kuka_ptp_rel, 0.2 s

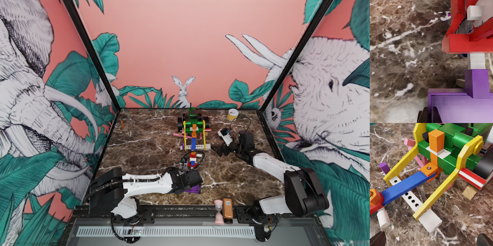R joints 13 82 39 8 -32 -17, 349 -131 128, 55 68 -49, 75 -66 -6, 90. L joints -70 83 46 -37 -26 -59, 164 65 60, 48 -9 -87, -13 -99 3, 3. Camera -118 71 880, 63 -2 -77, 0 -100 2

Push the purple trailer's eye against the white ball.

R: PTP_REL {A1 -1.59, A2 3.81, A3 3.59, A4 -0.65, A5 3.24, A6 1.60}
R: GRIP(91.1)
L: PTP_REL {A1 -1.63, A2 3.34, A3 3.30, A4 -2.05, A5 -0.85, A6 -4.14}
L: GRIP(0.0)
